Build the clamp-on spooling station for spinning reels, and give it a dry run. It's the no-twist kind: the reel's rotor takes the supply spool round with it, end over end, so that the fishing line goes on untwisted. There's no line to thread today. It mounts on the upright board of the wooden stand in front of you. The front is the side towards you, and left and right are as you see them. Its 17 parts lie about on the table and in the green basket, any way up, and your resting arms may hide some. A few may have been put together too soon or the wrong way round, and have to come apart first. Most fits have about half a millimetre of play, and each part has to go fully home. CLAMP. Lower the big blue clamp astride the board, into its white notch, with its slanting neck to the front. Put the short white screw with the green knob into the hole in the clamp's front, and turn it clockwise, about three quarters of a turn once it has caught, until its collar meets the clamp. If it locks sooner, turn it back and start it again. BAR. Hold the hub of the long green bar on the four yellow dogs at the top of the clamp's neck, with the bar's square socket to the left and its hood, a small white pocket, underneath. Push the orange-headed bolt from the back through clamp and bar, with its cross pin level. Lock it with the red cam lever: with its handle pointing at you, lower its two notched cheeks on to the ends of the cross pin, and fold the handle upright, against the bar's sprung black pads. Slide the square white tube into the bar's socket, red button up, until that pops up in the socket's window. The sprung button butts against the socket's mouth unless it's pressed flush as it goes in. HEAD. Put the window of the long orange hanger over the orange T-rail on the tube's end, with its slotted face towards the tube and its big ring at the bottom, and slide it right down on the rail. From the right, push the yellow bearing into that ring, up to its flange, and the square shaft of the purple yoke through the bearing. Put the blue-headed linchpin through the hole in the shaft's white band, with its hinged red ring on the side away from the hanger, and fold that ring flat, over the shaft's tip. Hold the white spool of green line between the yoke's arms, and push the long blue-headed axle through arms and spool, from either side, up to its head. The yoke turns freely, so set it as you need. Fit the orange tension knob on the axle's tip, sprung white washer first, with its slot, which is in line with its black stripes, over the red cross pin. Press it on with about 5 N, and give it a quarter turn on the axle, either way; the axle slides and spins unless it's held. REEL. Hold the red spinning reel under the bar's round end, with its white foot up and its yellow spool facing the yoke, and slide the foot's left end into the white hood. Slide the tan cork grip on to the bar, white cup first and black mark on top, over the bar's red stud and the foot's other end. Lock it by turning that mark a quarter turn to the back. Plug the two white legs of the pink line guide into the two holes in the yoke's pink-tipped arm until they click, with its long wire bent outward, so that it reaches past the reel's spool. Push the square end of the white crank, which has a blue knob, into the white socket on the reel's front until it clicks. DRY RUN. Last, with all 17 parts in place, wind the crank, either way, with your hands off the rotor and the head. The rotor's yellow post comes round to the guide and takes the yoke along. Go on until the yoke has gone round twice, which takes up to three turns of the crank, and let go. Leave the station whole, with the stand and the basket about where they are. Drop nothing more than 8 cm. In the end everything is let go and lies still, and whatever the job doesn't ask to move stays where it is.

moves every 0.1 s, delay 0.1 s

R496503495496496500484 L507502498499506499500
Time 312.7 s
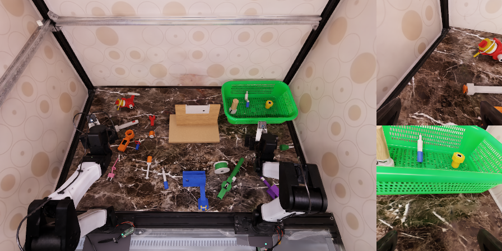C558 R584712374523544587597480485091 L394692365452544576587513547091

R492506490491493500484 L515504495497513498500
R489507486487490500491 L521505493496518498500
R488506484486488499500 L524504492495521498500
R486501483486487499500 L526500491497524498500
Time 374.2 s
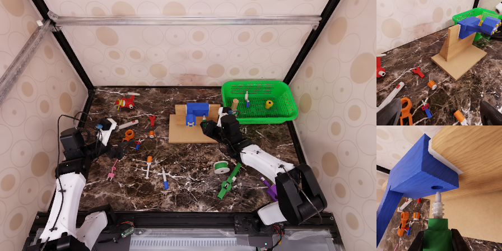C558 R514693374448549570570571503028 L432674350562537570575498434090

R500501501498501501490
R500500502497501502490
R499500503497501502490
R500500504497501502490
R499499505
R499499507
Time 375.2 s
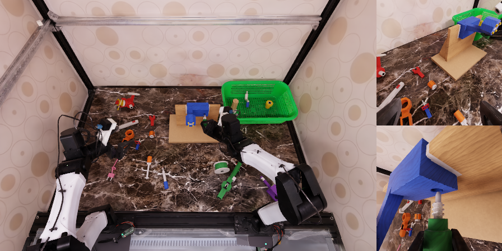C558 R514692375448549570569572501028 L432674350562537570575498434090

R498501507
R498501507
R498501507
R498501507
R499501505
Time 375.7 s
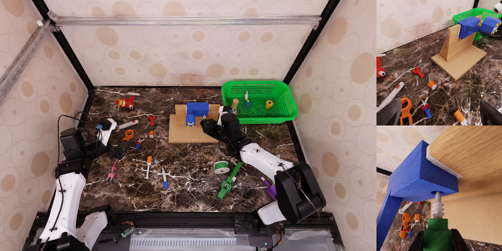C558 R514692376448549570569572501028 L432674350562537570575498434090

R500501502
hold
hold
hold
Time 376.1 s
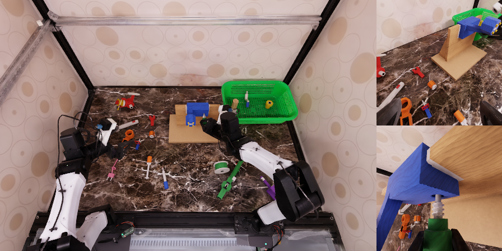C558 R514693377448550569569572500028 L432674350562537570575498434090

hold
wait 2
R500499503501499500508
R499498506
R499496508502499500500
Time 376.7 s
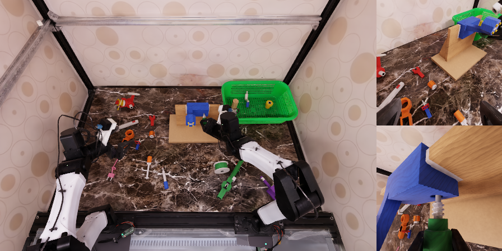C558 R514693377448550569570572501028 L432674350562537570575498434090

R498496506
R498497505
R499497507502499501500
R499497508
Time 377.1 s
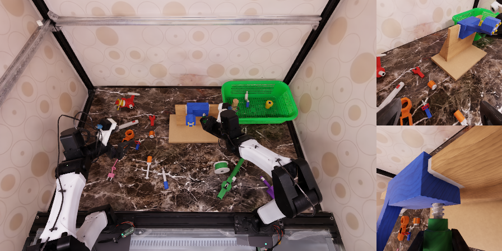C558 R514692379448550569570571502028 L432674350562537570575498434090

R500499508501500501500
R499500508
R499500506
R500500504
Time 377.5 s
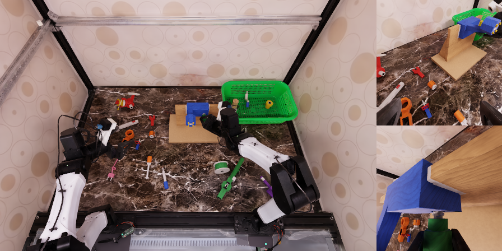C558 R513692381447549569570572502028 L432674350562537570575498434090

R500500503
R499500503
R500500503
R500500503
R500500503
R499500503
R499500503
R499499501
R499498500500500500500
R499497500
R499498500
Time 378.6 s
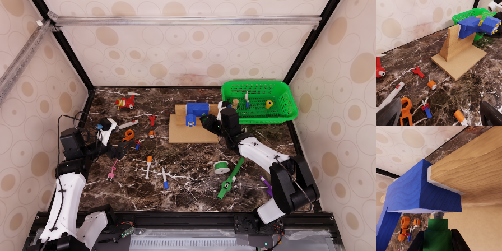C558 R513692381447549569569572502028 L432674350562537570575498434090

R499498500
R499498500
R499500500
R500501500
hold
hold
hold
hold
hold
R500500503501501500500
R501498505502502500500
R502498505
R502499505
R502499505
R502499505
R502499505
R502498505
R502499505
R502499505
R502498505
R502499505
R501499502501501500500
R500500499500500500500
R500500498
hold
hold
hold
hold
R500501500
R500502501
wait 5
R500501502
R499500504501501500500
R499500504
R499500504
R500500504
R500500505
R500500505
R500500504
R500500504
R500500504
R499499502501500500500
R497498499500499501500
R497497498
R498498499
R498498499
R499498499
R499498499
R500500500
R501502501500501500500
R501502501
hold
R501502501
R501502501
R501502501
hold
hold
hold
R501501503
R502500506
R501500505
R501500505
R501500505
R501500505
R501500505
R501500505
R501500505
R501500505
R500499503
R500497501
R500497500
R500498501
R501497501
R501498501
R501500501
R501502501
R501502501
hold
hold
hold
hold
R501502501
hold
R501502501
R501501503
R501500505
R500500505
R500500505
R501500504
R501500505
R500500504
R500500504
R500500504
R501500505
R500497503501500500490
R499493501501499501490
R499494501501499501535
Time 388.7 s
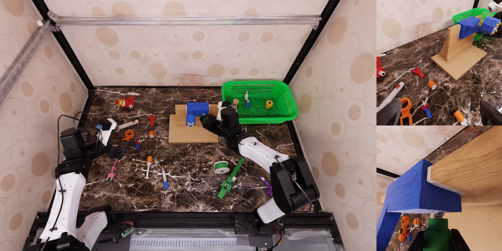C558 R513692381447550568569572502028 L432674350562537570575498434090

R499494500501499501535
R500495499500499500522
R502499497
R505502490497499499500
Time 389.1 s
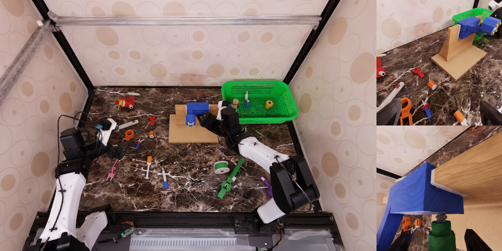C558 R513692382446548569569572503061 L432674350562537570575498434090

R508504484495498498500
R510505481495498498500
R511500479496498498500
R511493478497498499500
R511488483499500499500
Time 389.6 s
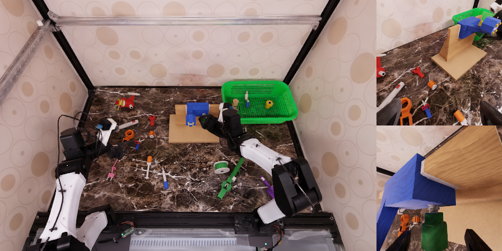C558 R515693379446550568569572502061 L432674350562537570575498434090

R512487486500501499500
R510493489
R508499490
R506503491497500498500
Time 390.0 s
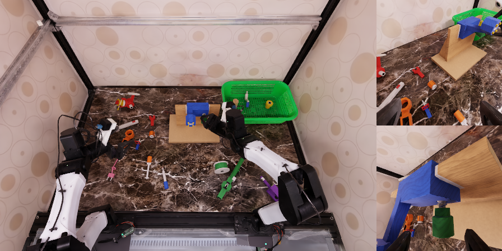C558 R517688377446548569568573503061 L432674350562537570575498434090

R506503491497500498500
R506503491498500498500
R506503491498500498500
R505502492
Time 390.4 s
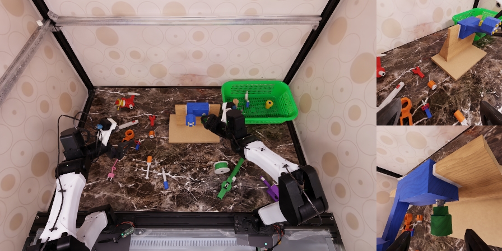C558 R517689376446549569569572503061 L432674350562537570575498434090

R503500496
R501500498
hold
hold
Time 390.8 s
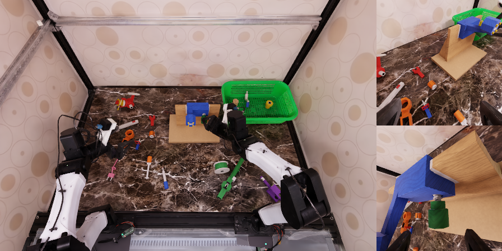C558 R518689375447550568570572502061 L432674350562537570575498434090

hold
hold
R501495498506502498482
R502492496512503496482
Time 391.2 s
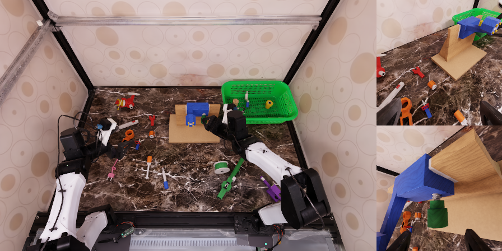C558 R518689375447550568570571502057 L432674350562537570575498434090

R504489493516505495491
R504485492518505495500
R506483487521506494500
R509482482523508493500
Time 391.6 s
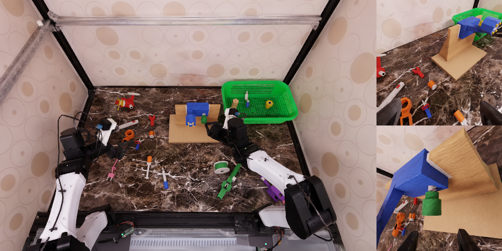C558 R521690370453546575575566506044 L432674350562537570575498434090

R510484474524508491500
R510484470525508491500
R509485479520507493500
R507484478521507494500
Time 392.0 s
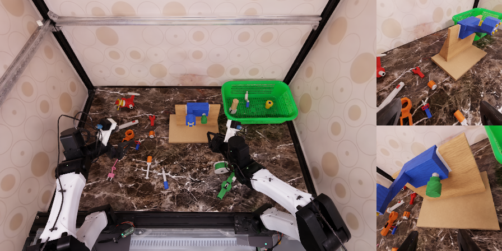C558 R523689359460535584581556515044 L432674350562537570575498434090

R505482475522507494500
R503485477518505496500
R502483482518506496500
R501482487519507496500
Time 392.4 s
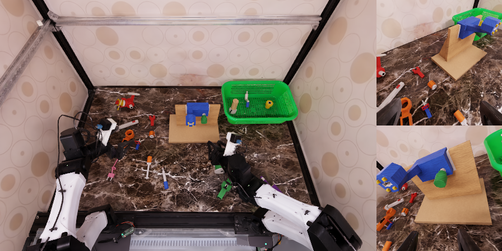C558 R523688350463523590585547523044 L432674350562537570575498434090

R498486491519508494500
R498485498519509493500
R497483516517513492500
R496481526517515492500
